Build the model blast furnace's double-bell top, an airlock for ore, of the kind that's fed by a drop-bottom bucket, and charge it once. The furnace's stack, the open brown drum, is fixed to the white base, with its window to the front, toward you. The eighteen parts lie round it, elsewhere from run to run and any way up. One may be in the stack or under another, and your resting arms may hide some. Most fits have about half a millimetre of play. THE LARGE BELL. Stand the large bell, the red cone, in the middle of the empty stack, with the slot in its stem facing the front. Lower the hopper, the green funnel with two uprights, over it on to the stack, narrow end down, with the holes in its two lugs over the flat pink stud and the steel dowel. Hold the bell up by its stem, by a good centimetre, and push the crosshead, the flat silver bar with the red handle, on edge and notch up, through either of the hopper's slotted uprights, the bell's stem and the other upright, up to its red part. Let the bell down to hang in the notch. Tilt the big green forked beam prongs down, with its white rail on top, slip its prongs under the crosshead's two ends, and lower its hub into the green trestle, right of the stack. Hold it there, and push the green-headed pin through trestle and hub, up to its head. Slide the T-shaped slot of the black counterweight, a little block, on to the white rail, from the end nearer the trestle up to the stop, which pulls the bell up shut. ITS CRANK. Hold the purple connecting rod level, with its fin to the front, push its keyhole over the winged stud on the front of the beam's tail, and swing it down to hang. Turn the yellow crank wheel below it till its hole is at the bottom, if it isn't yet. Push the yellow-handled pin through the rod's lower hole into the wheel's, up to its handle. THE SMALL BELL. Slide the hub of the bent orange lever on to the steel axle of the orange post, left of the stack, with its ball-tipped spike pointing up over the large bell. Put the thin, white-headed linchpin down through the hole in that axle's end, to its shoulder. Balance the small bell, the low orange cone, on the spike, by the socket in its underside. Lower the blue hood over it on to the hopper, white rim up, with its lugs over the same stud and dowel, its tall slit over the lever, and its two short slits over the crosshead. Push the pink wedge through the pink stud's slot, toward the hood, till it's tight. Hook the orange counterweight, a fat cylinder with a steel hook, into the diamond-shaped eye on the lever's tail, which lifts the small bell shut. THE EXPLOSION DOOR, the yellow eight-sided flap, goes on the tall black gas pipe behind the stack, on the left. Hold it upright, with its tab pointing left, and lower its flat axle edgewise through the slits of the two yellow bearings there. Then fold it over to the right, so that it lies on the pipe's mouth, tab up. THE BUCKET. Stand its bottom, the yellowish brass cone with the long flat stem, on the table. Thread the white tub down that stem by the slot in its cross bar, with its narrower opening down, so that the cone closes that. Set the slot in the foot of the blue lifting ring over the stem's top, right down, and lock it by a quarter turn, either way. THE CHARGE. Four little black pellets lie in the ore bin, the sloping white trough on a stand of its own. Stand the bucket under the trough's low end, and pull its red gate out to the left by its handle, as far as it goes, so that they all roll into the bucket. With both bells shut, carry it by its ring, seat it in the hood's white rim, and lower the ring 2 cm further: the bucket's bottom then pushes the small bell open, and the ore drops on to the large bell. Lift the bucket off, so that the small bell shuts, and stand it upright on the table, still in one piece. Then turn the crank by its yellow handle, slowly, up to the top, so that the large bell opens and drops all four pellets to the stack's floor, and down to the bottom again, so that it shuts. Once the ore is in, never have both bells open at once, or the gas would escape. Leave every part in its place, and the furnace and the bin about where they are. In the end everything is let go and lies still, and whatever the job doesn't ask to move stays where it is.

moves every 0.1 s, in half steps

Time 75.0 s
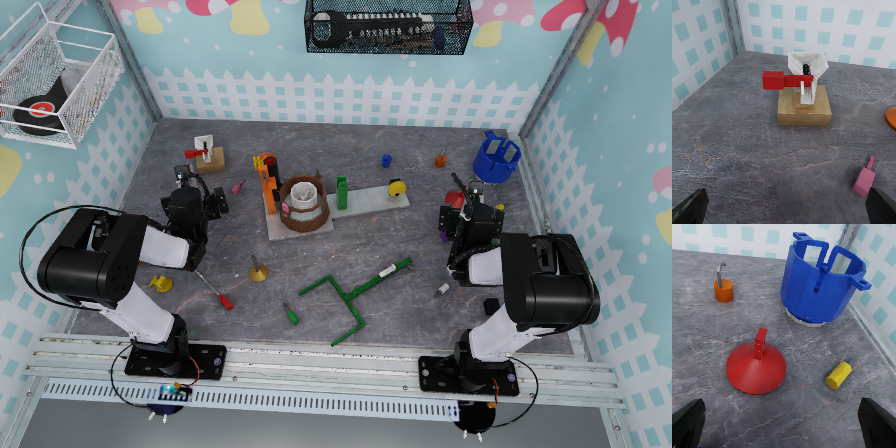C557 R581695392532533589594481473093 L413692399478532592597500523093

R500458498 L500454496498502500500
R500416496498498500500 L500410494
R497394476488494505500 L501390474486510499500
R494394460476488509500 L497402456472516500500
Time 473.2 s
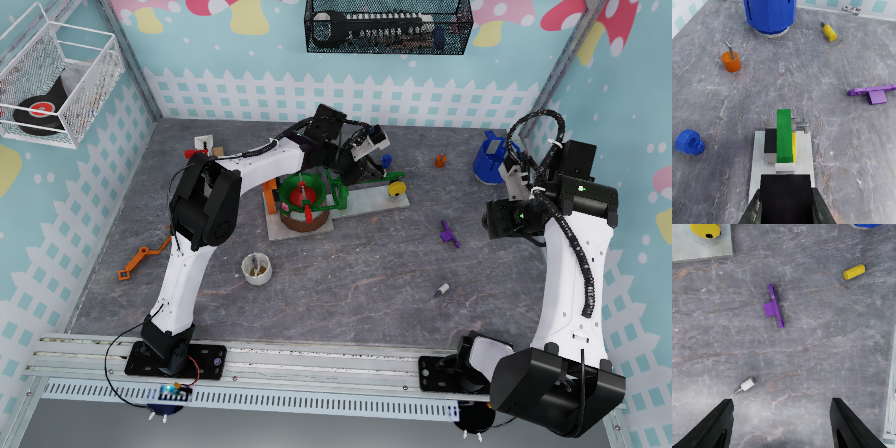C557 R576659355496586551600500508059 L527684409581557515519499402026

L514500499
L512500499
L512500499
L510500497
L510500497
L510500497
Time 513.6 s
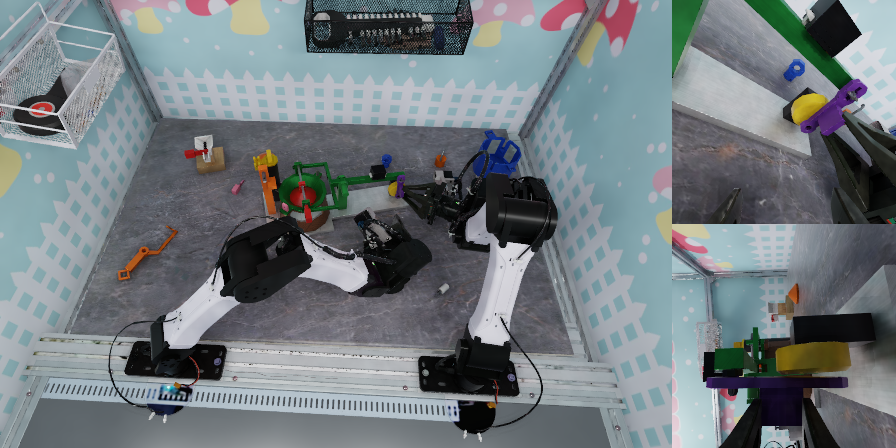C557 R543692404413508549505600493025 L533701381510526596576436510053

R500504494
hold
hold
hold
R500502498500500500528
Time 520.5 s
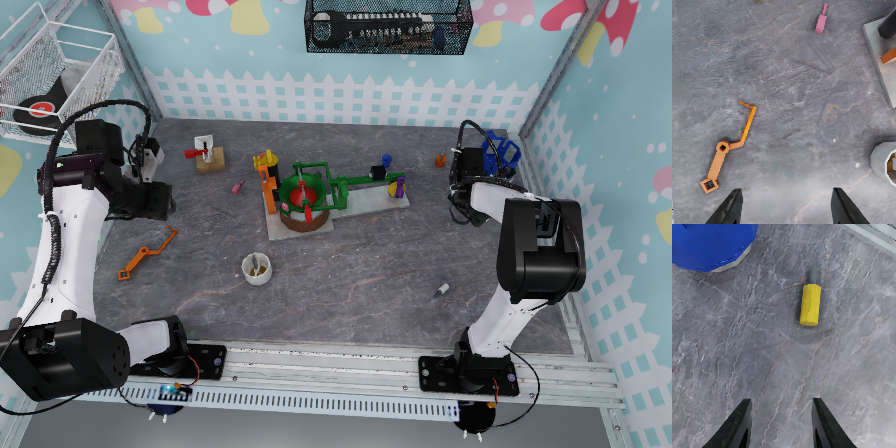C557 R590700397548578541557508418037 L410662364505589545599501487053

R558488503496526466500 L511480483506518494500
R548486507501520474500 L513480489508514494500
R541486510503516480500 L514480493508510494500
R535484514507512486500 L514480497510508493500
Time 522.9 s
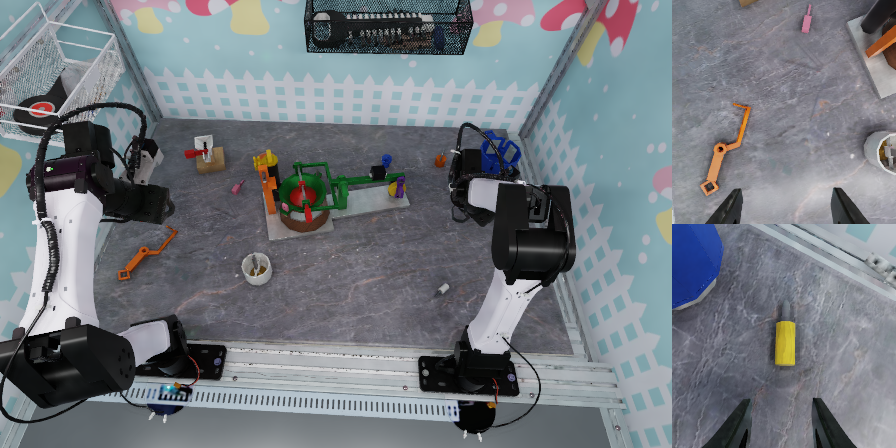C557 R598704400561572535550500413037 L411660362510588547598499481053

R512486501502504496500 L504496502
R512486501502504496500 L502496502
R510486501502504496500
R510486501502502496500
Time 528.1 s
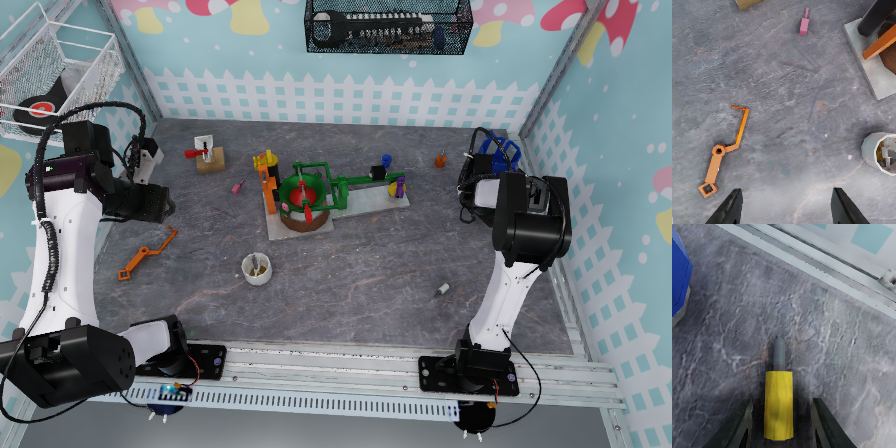C557 R608712404563570533548498412037 L412659362511588547598499480053

hold
hold
R500500502502500500463
R500500502502500500463
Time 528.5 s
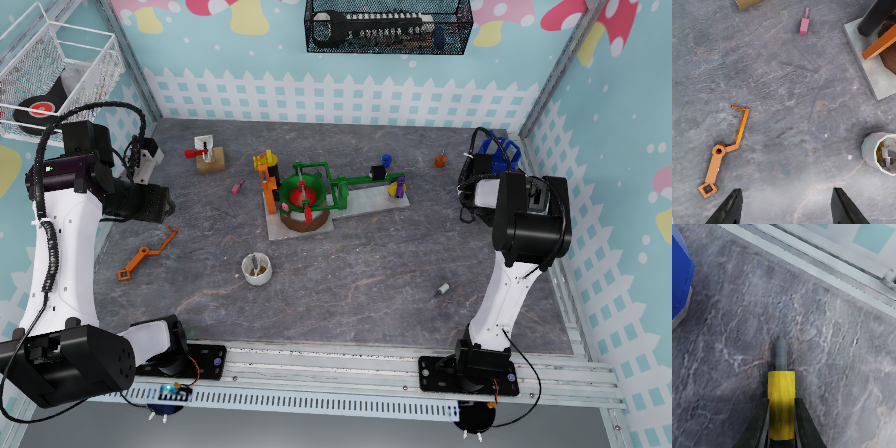C557 R608712405563570534548499413015 L412659362511588547598499480053

R500500500502500500484
R500502498500500500485
R500502498500500500485
R500502498500500500485
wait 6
R500502496
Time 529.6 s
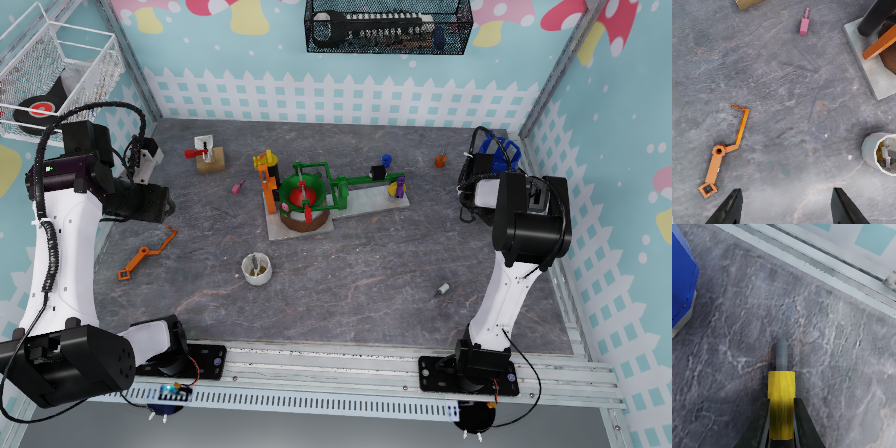C557 R608712405563570535549500413015 L412659362511588547598499480053

R500502496
R500502496
R500502496
R500502496
R500502496
R500502496
R500478496
R500454496
R477444479498488500490
R456436466500478502490
R452442467502476502490
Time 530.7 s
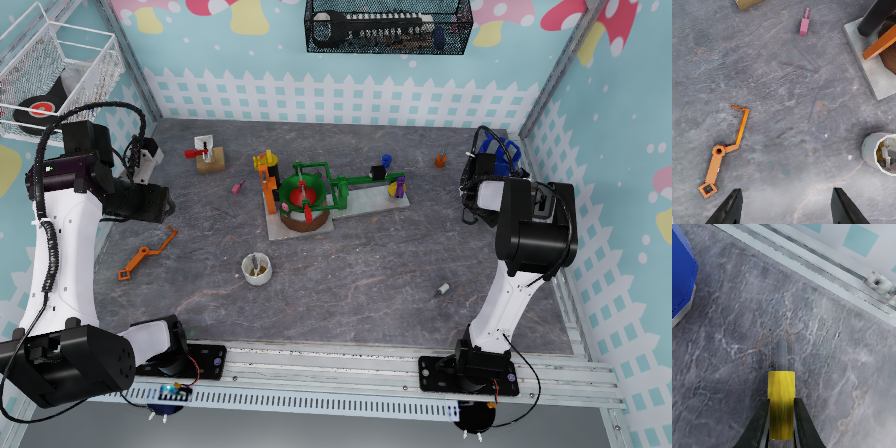C557 R606707400561571536551499414015 L412659362511588547598499480053

R440462461500468502490
R430480460498462502490
R425488454498460502490
R424480462502460502490
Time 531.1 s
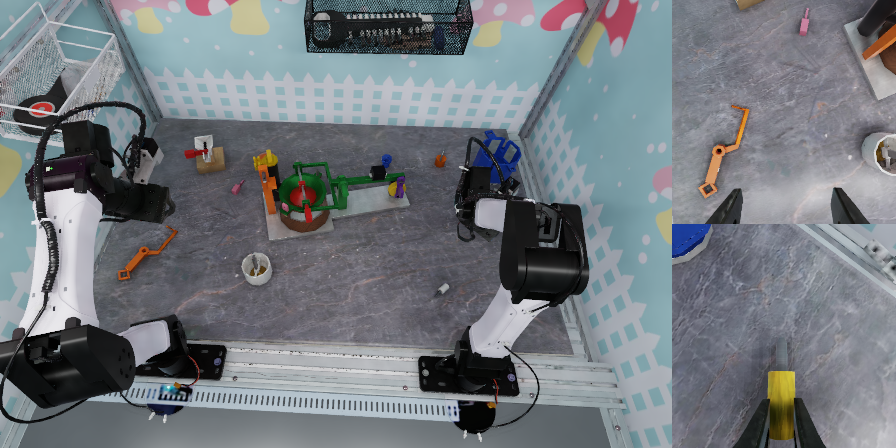C557 R596706390553573542564497424015 L412659362511588547598499480053

R422474468506458502490
R426474468506460502490
R426478464506458504490
R424480462504458504490
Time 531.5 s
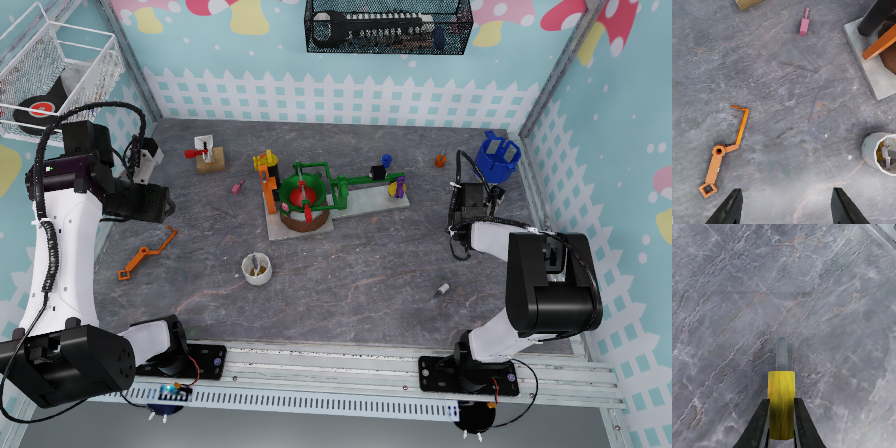C557 R584705382543574551578498437015 L412659362511588547598499480053

R426482462504460504490
R416484475504454502490
R411488483502450502490
R406492509502446500490
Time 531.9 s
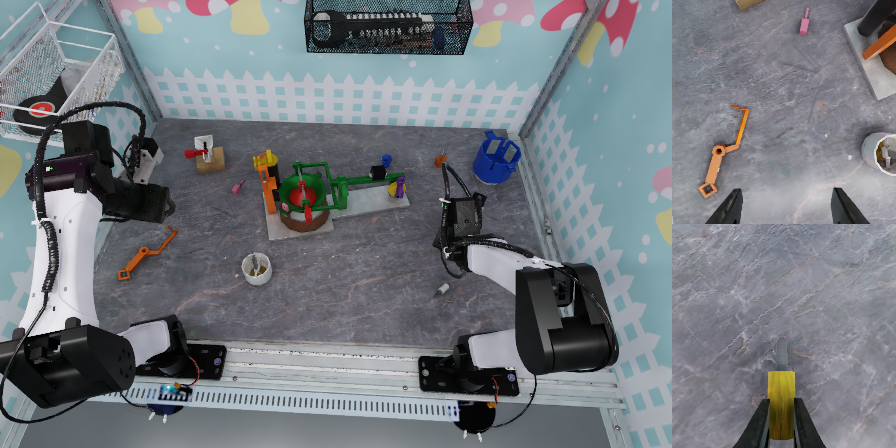C557 R572704376530574560590500456015 L412659362511588547598499480053

R408490535504444500490
R434488536506458500490
R435486546508458500490
R427478558512454501490
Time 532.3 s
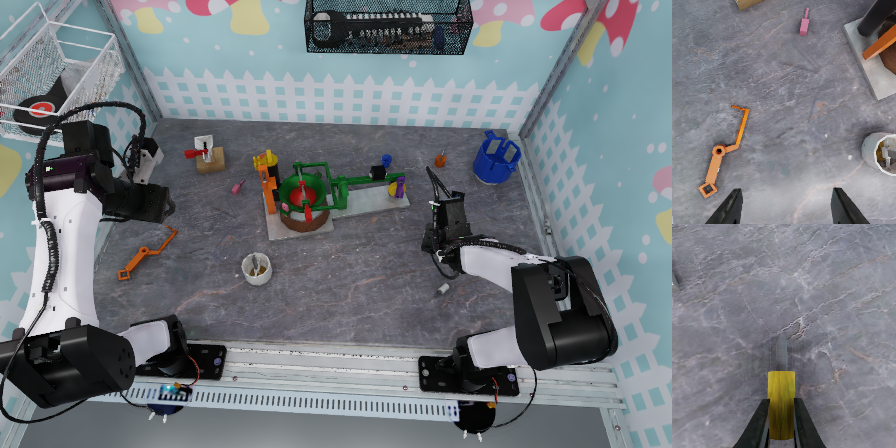C557 R562706377518575564597499475015 L412659362511587547598499480053

R418476567512450501490
R416470569514450503490
R435468556514462503490
R441468549514466503490
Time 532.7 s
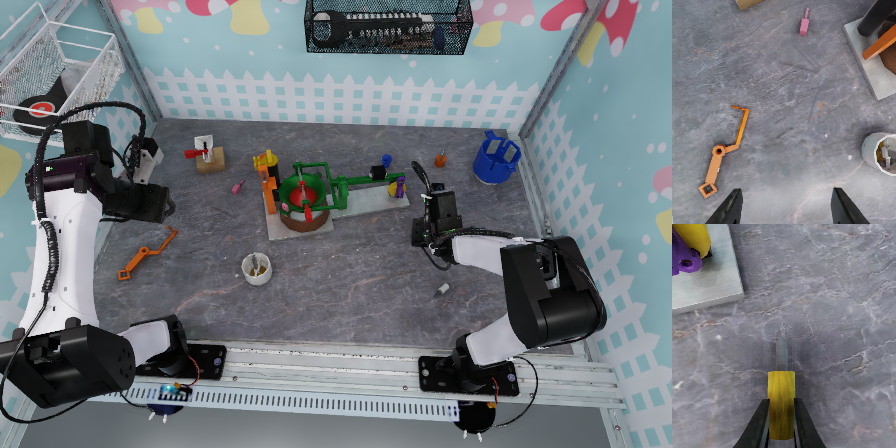C557 R554706383505575567600499494015 L412659362511587547598499480053

R444470543512468501490
R446472541512472501490
R450472539512474503490
R456472535512476503490
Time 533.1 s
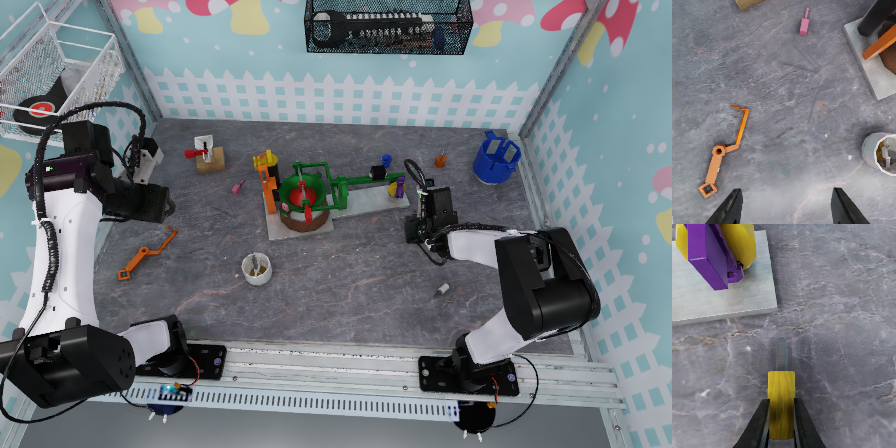C557 R549706386497574567600499505015 L412659362511587547598499480053

R460474534512478503490
R464472532510482503490
R464472530510482503490
R462472530510482503490
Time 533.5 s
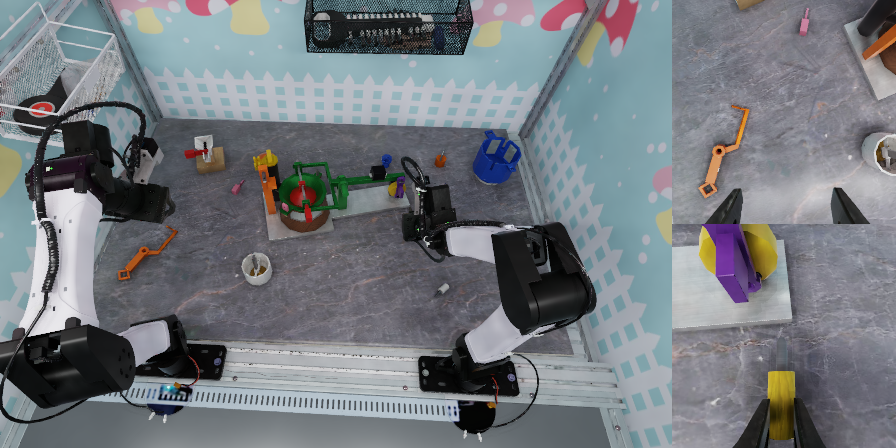C557 R546706388494573568599499510015 L412659362511587547598499480053

R464474528510484503490
R465476526510486501490
R469474524510486503490
R473472524510488503490
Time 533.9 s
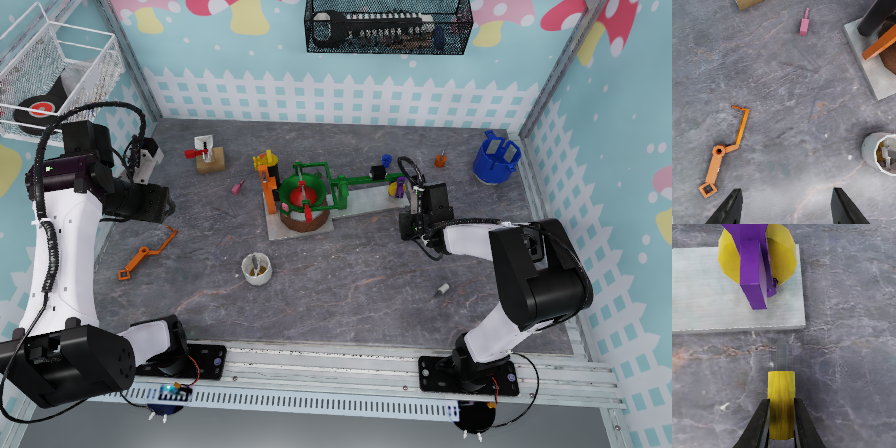C557 R544706388491573568599499514015 L412659362511587547598499480053

R477472521510490503490
R479474521510492503490
R479474521508494504490
R481476519508494504490
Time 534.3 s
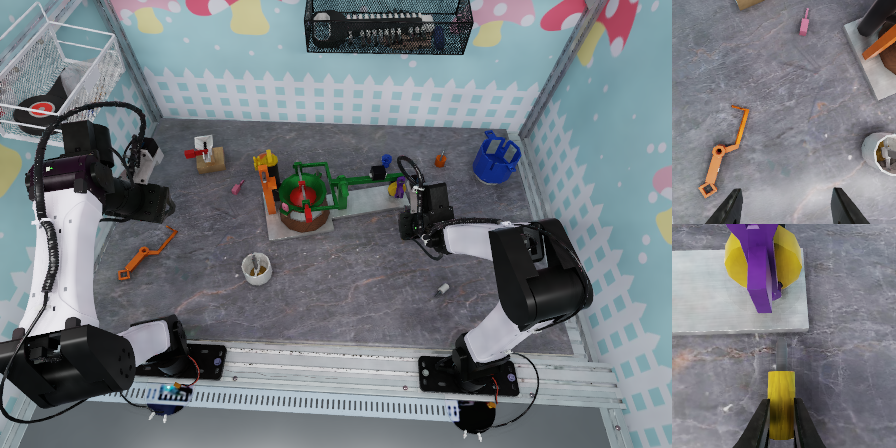C557 R544706389490573568599499515015 L412659362511587547598499480053

R481476519508494504490
R481476517508494504490
R481476517508494504490
R481476517508494504490
R481478517508494504490
R481476517508494504490
R483478517508494502490
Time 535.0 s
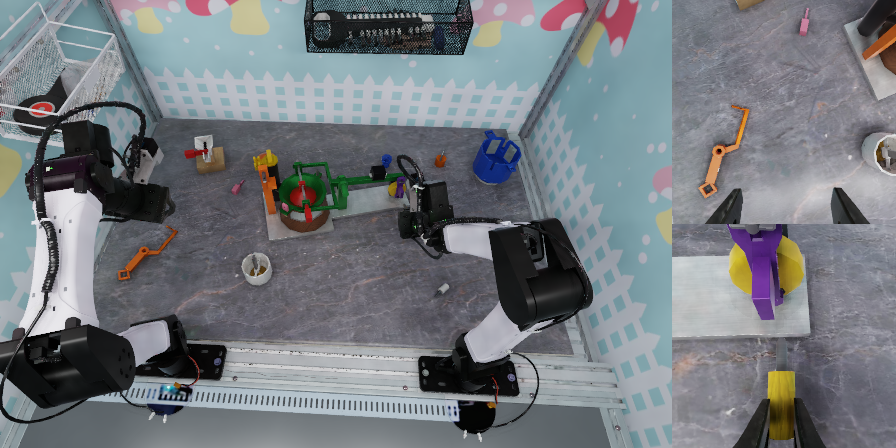C557 R544705389490572569599499516015 L412659362511587547598499480053

R485482515506494502490
R485482513506496502490
R485484513506496502490
R487484513506496502490
R489484513506496502490
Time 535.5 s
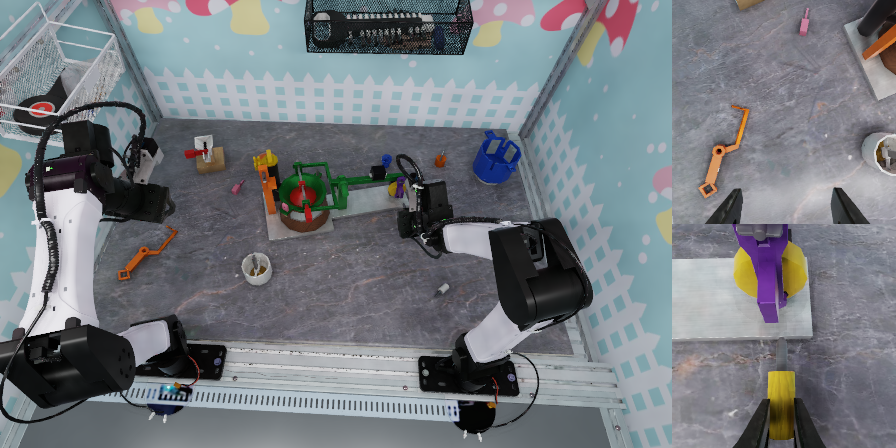C557 R543705390489572569599499516015 L412659362511587547598499480053

R489484513506496502490
R489484513506496502490
R489484513506496502490
R489484513506496502490
R489486511
R490490507
R494496502
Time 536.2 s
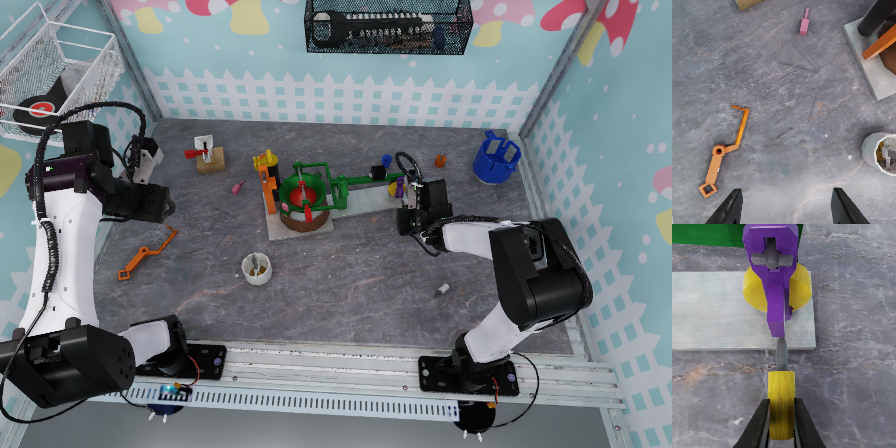C557 R542703391488570570598499518015 L412659362511587547598499480053

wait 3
R500504502
R500510504
R502516506
R504518506498500502490
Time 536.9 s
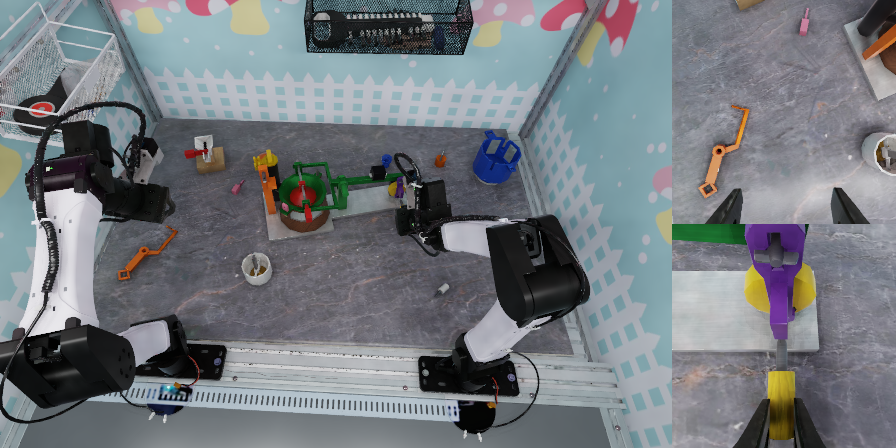C557 R541705391487570570598499518015 L412659362511587547598499480053

R504512504
R504506502
R506502502
R506502500
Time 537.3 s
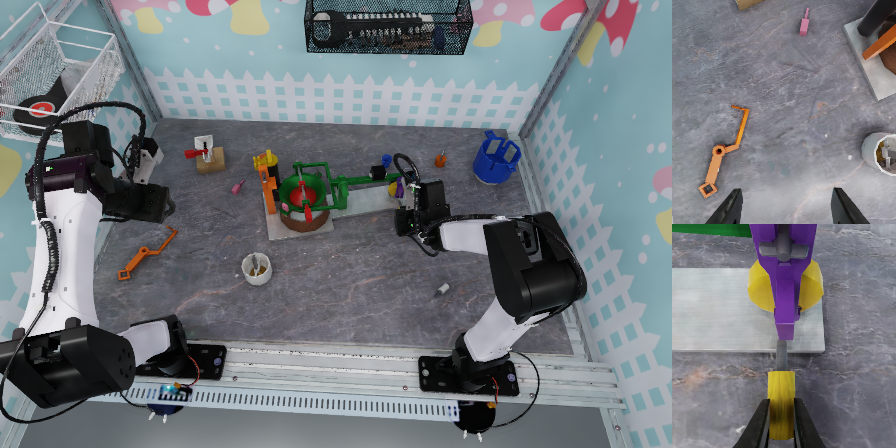C557 R541705392486570570598500519015 L412659362511587547598499480053

R508502500
R508504500
R508504500
R508504500
R508504500
R508504500
R508504498
R508502498
R506502498
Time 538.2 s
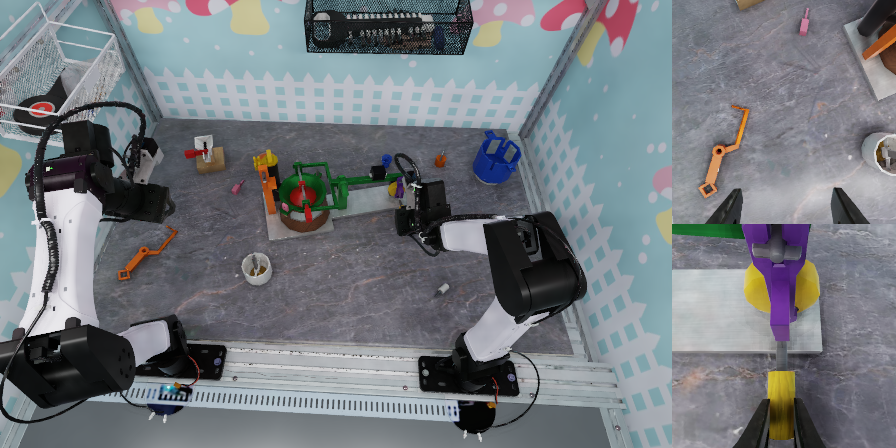C557 R541705392486570570598500519015 L412659362511587547598499480053

R504502498
R502502498
R502502498
R502502498
R504502498
R504502498
R502502498
R502502498
hold
R500502502
R500502508
R499502514
R497498516
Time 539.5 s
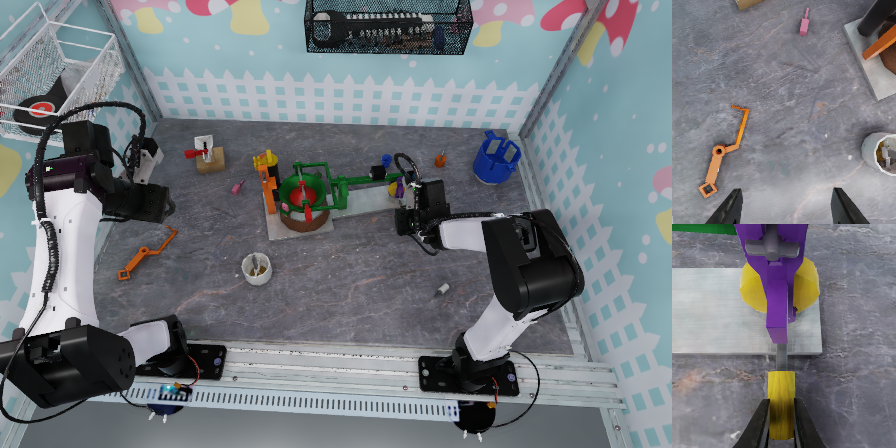C557 R541706393486571570598500519015 L412659362511587547598499480053

R499496512
R500496506
R500498504
R500498504
R500498504
R500498504
R500496504
R500496504
R500496504
R500496502
R500496502
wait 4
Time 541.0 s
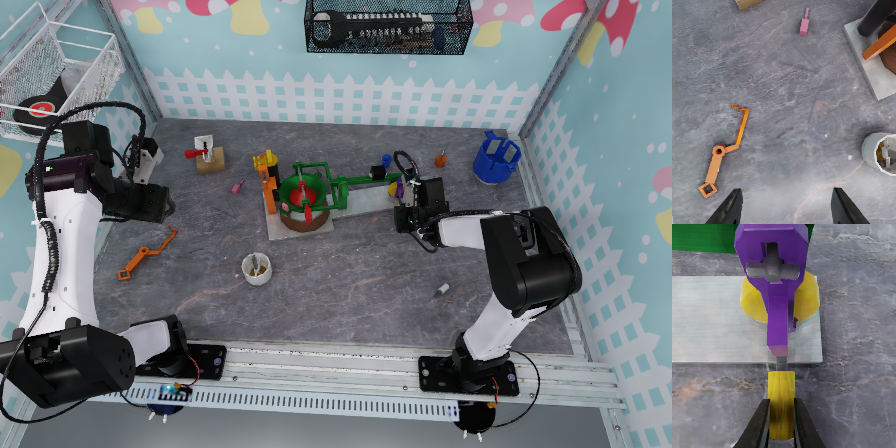C557 R541706394486570570598500519015 L412659362511587547598499480053

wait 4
R502502500
R502502500498500498490
hold
hold
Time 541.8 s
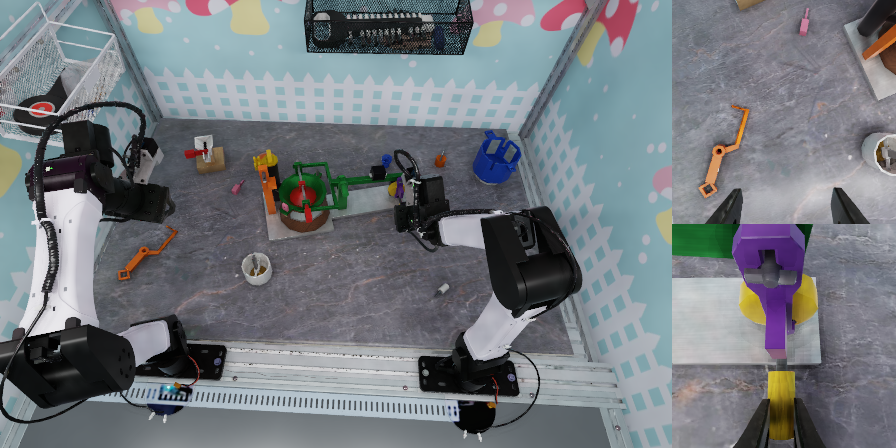C557 R541706394487570570598500519015 L412659362511587547598499480053

hold
R500502498
hold
hold
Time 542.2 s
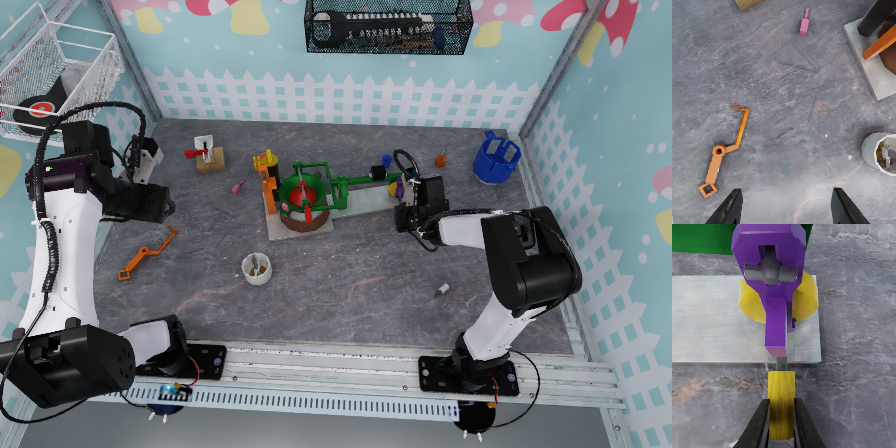C557 R541706394487571569598500519015 L412659362511587547598499480053

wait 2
R498500502
R496500506
R494500508
R492502508
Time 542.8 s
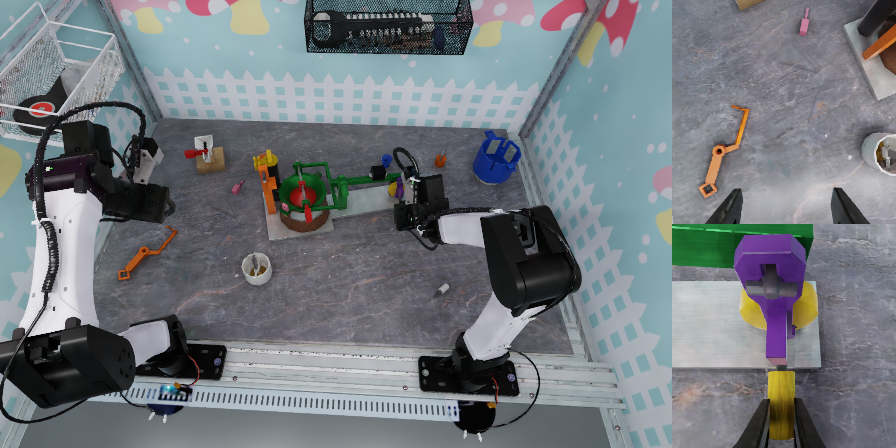C557 R541705395487571570598500519015 L412659362511587547598499480053

R494504502
R496506500
R498504498
R498504500
R498504500
R498504500
R498504498
R498504498
R498504498
R498504498
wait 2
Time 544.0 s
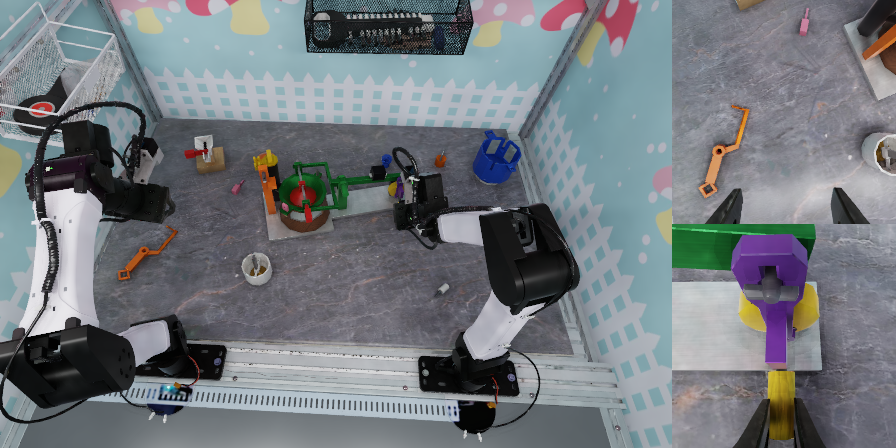C557 R541706396487571569598500519015 L412659362511587547598499480053

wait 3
R496500506
R497500512
R497498514
R497494518
R495490524
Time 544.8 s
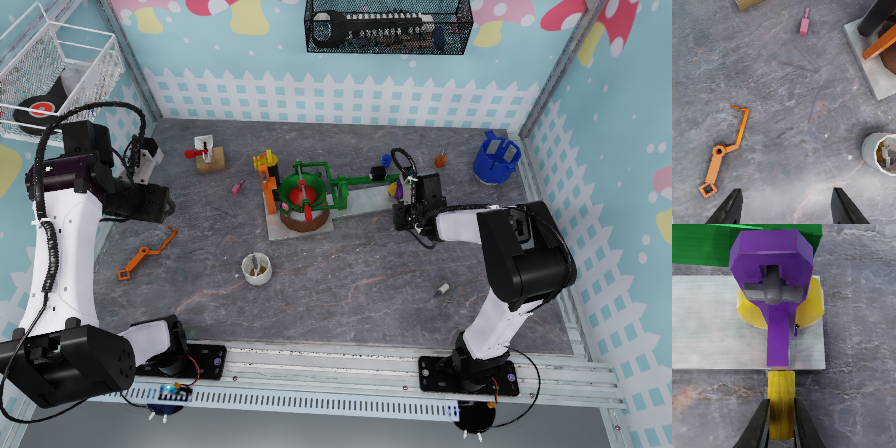C557 R541707396487573567598500519015 L412659362511587547598499480053

R495490526506500502490
R495486524508500502490
R495482524510500501490
R495480524510500503490
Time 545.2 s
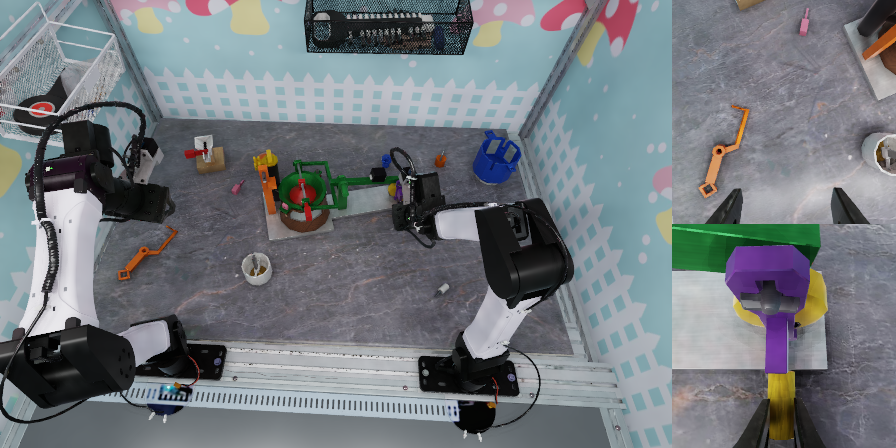C557 R541708396487574566598500519015 L412659362511587547598499480053

R495480524510500503490
R495480524510500503490
R495480524510500503490
R495480524510500503490
R495480524510500503490
R497480522510500501490
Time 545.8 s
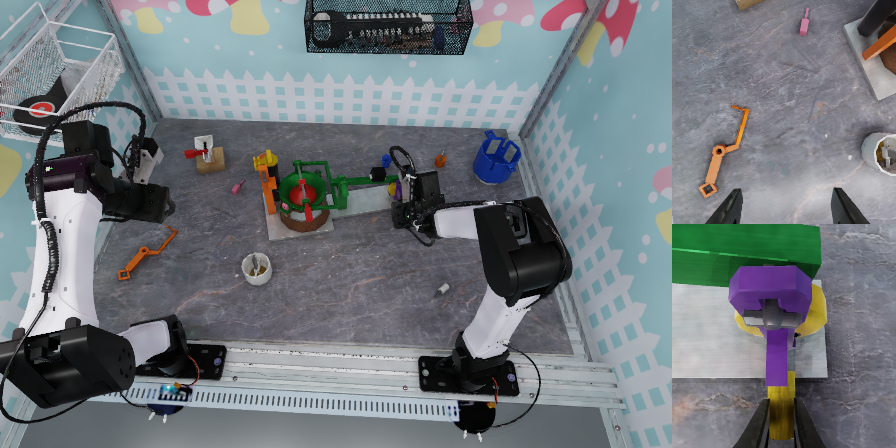C557 R540708398487573567598500519015 L412659362511587547598499480053

R499484512506500502490
R499484510506500502490
R499484510506500502490
R499484510506500502490
R501484510506502502490
R501484510506502502490
R499484510506500502490
R499484510506500502490
R499484510506500502490
R499484510506500502490
R497484512506500502490
R497484516506500502490
R497484516506500502490
R497484514506500502490
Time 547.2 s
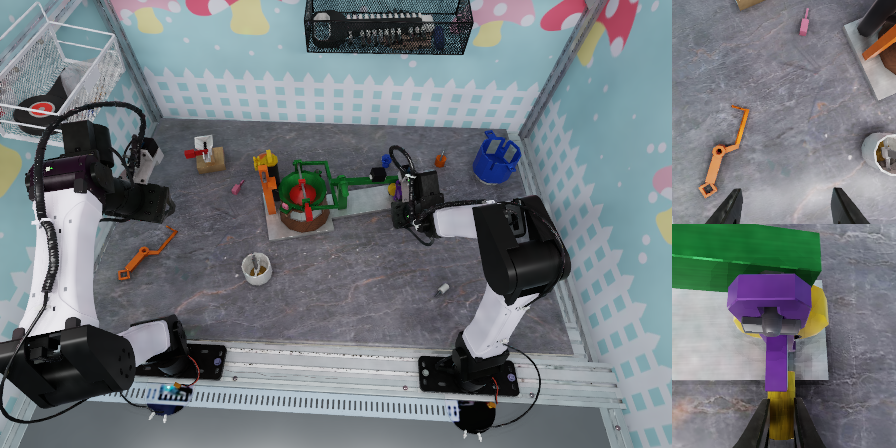C557 R540708398487573567598500519015 L412659362511587547598499480053

R497482514508500502490
R499482512508500502490
R499482512508500502490
R499482512508500502490
R497482512506500502490
R497482512508500502490
R499482512506500502490
R499482512506500502490
R499482512506500502490
R497482512508500502490
R497482512506500502490
R498486504
R502488496
R502488496
R503490490504500500490
R503492484
R505494480
R507496474502500500490
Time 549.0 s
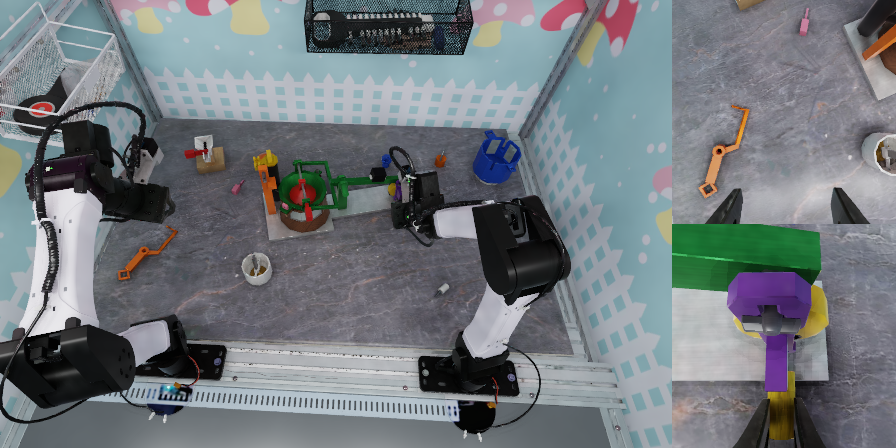C557 R540708398487572568598500519015 L412659362511587547598499480053

R508498469
R508500467496500500490
R508504469
R506508472
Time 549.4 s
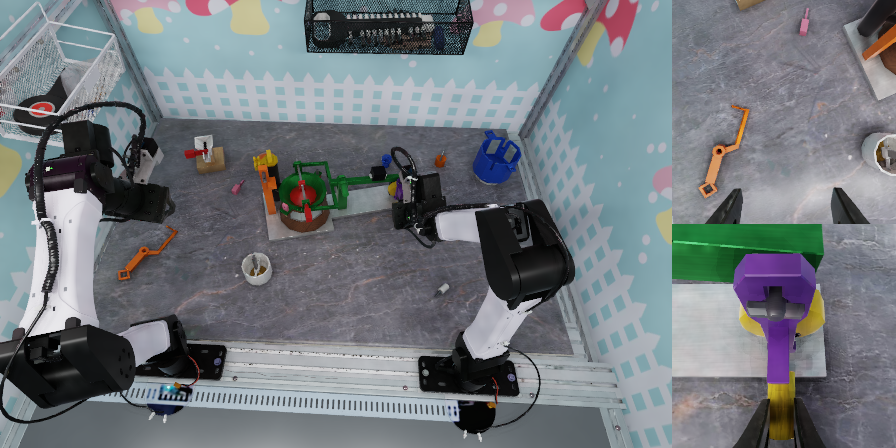C557 R540707397486571569598500519015 L412659362511587547598499480053

R506512472494500498490
R506512472494500498490
R508512471494500498490
R508512471494500498490
R508512471492500498490
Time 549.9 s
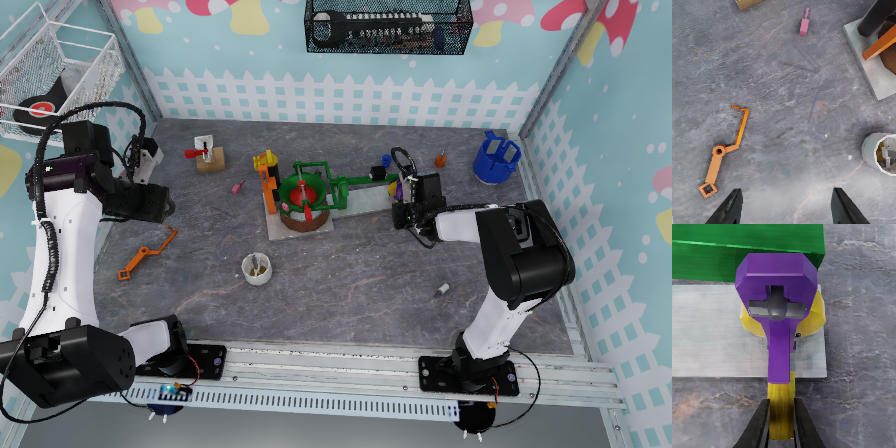C557 R540707397486570570598500519015 L412659362511587547598499480053

R506512472492500498490
R506512472492500498490
R506512472492500498490
R508512471492500498490
R508512471492500498490
R508516471492500498490
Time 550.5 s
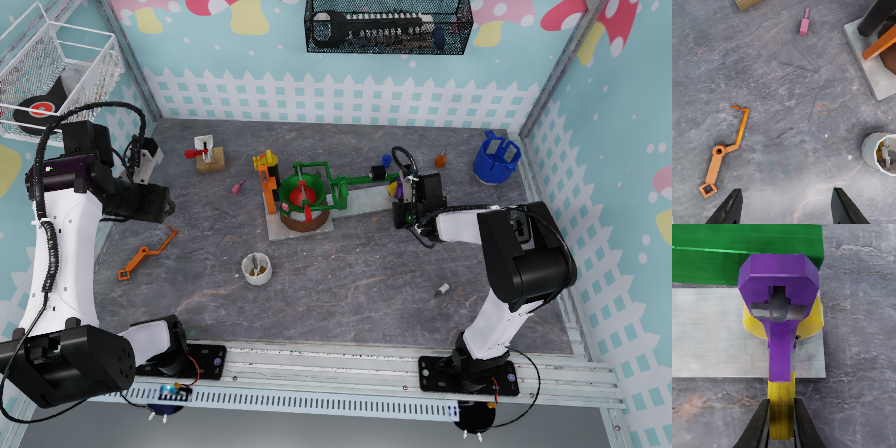C557 R540705397486570570598501519015 L412659362511587547598499480053

R506520472490500497490
R506522472490500497490
R508520471490502497490
R508514469492502498490
R508508467496500498490
R508504465
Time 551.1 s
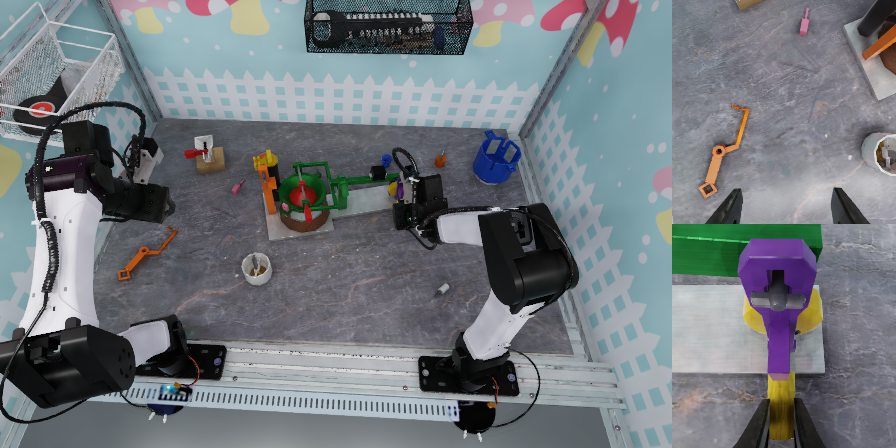C557 R540705396486570570598501519015 L412659362511587547598499480053

R506498468500500498490
R505498476
R505504478
R503508480
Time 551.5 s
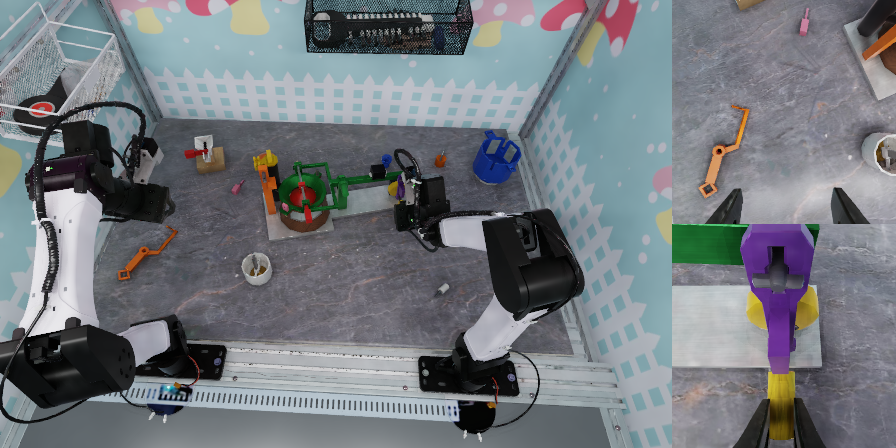C557 R541704395486568572598501519015 L412659362511587547598499480053

R503510480
R503510480
R503510480
R503510480
R503510484
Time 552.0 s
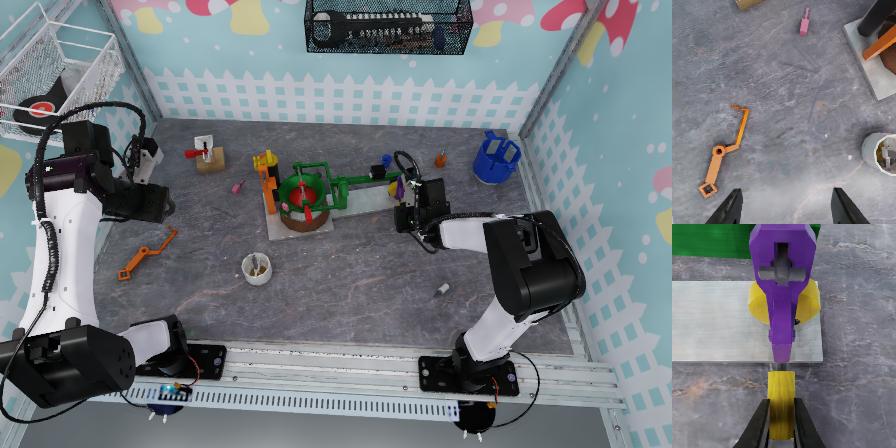C557 R541704394486568572598500519015 L412659362511587547598499480053

R503508488
R503512490
R503514490
R503514490
R503514490
R503514490
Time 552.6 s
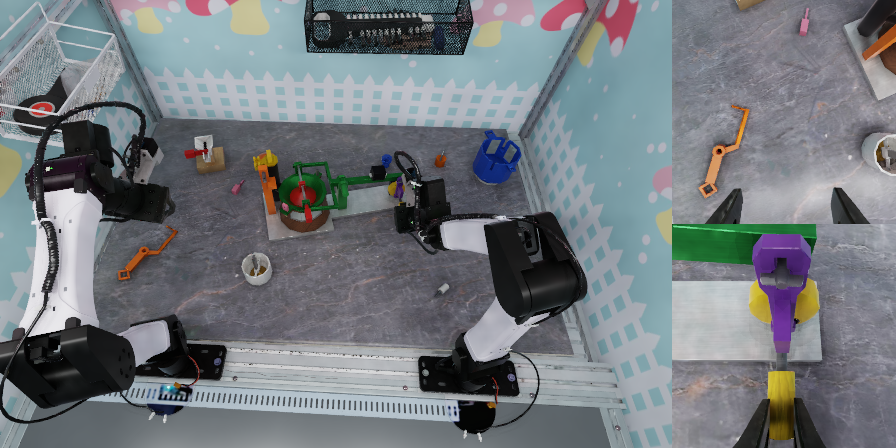C557 R541704393486568572598500519015 L412659362511587547598499480053

R504512492
R502508494
R502506496
R502508496
R502506496
R502506496
R502506496
R502506496
R502506496
R502506496
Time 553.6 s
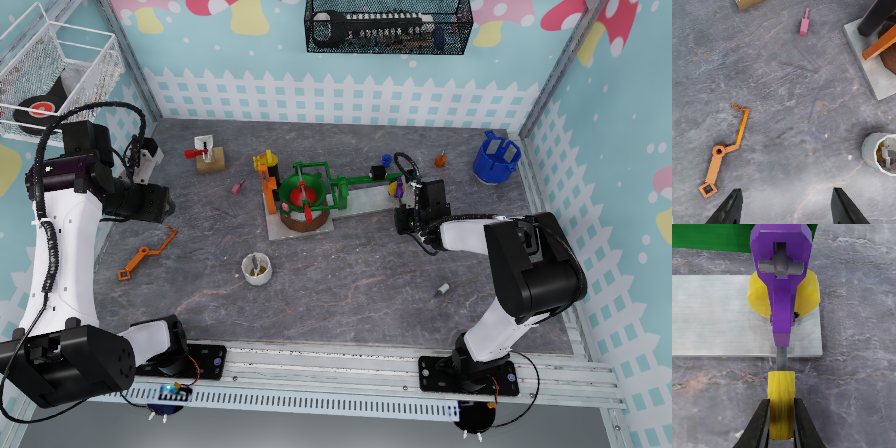C557 R541704392486569571598500519015 L412659362511587547598499480053

R500504498
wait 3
R500502506
R501502512498502500490
R501502518
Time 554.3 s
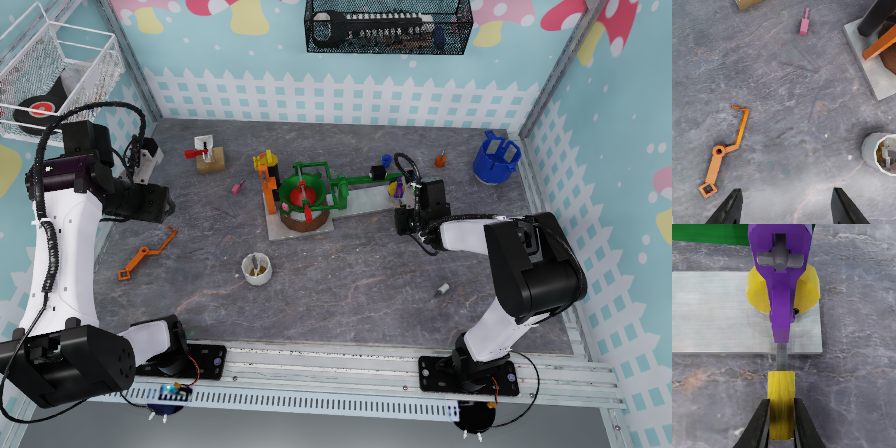C557 R541705392486570570598500519015 L412659362511587547598499480053

R501502518
R501502518
R501502512
R501502512
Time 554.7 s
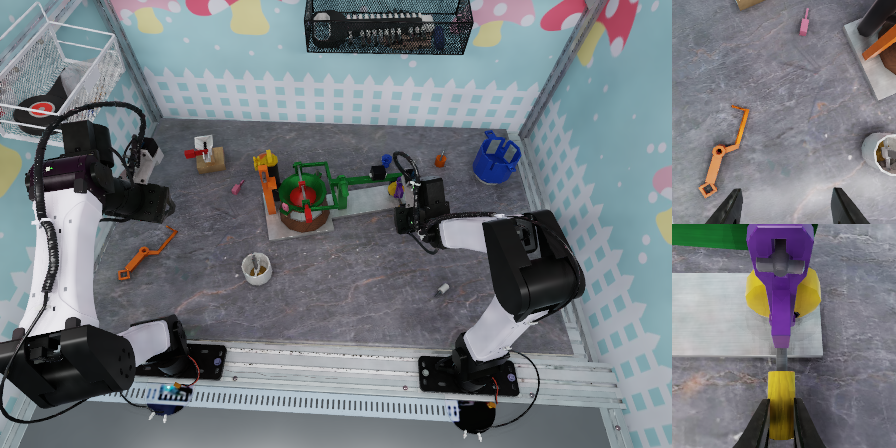C557 R541705393487570570598500519015 L412659362511587547598499480053

R501500512
R503500512
R501500512
R501500512
R501500512
R503500512
R501500512
R501500512
R501500512
R501500512
R501500512
R501500510
R502500506
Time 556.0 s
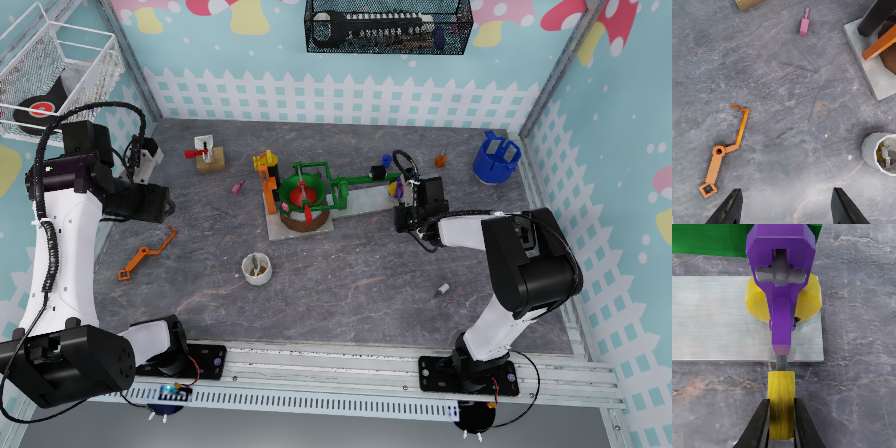C557 R541705394487570570598500519015 L412659362511587547598499480053

R502500504
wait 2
R500500508
R499500514
R499500514
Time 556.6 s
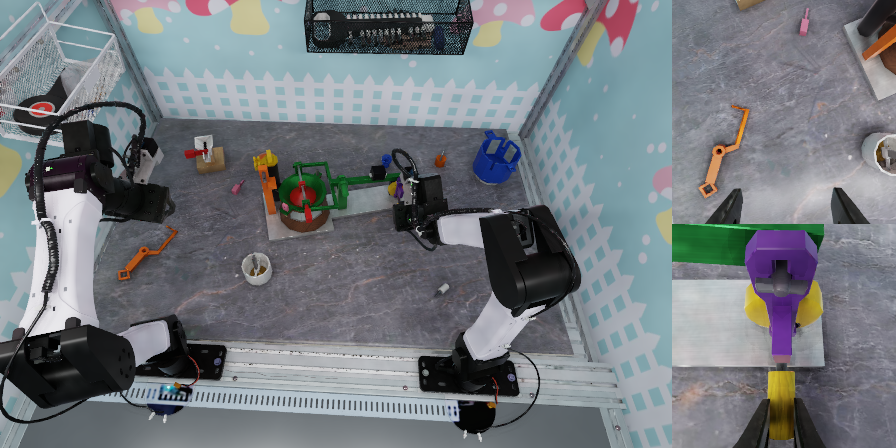C557 R540705395487570570598500519015 L412659362511587547598499480053

R499500514
R499500514
R501498512
R501498514
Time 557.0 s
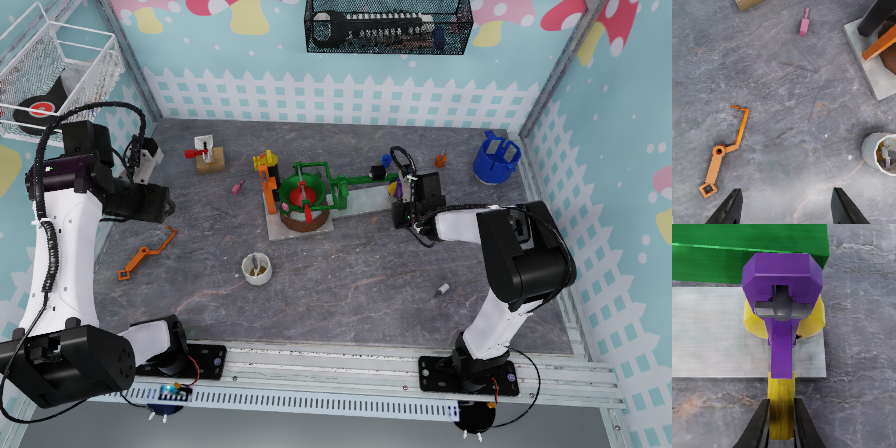C557 R540706397487571570598500519015 L412659362511587547598499480053

R501498516
R499496516
R499492516
R499488516
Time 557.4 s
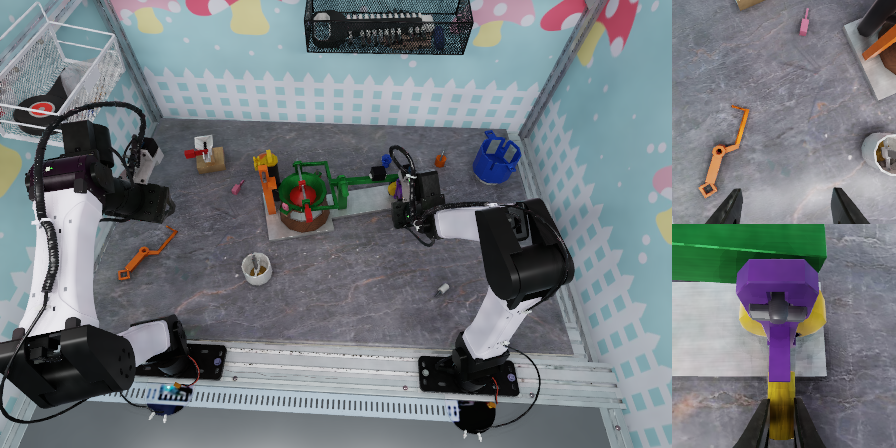C557 R540707397487572568598499519015 L412659362511587547598499480053

R499488516
R499488516
R499488516
R499488516
R499488516
R499488516506502502490
R499488516506502502490
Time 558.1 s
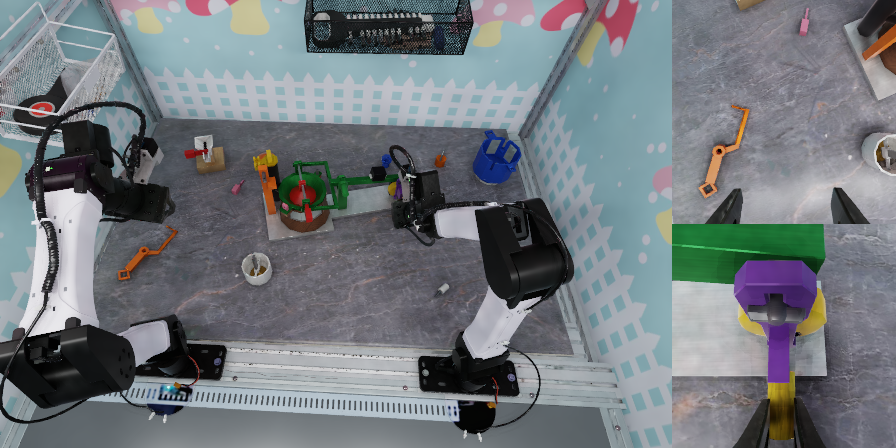C557 R540707397487573567598500519015 L412659362511587547598499480053

R499486516506502502490
R499486514506502502490
R499486514508502502490
R499486514508502502490
